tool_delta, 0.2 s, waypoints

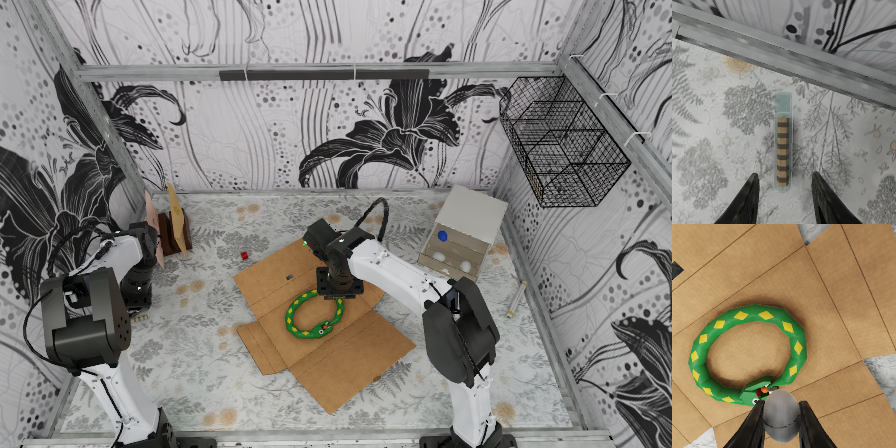R -2 806 442, -9 98 17, 99 8 8, 24. L -509 844 422, -46 87 -17, -35 0 94, 39. Camera 910, 0 78 63, 100 0 0

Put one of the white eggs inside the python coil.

R489451543507498480495 L500500500500500500501
